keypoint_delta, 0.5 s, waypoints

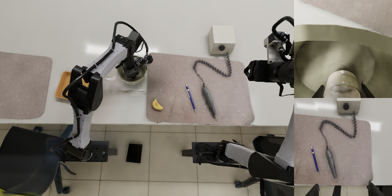R 374 554 273, 1 88 47, 100 0 -2, 61. L -84 829 399, 6 100 -2, 34 -4 -94, 45. Camera 871, -1 95 30, 100 1 0

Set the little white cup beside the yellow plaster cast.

R500500500495499500504500500 L522421489510501518493498501
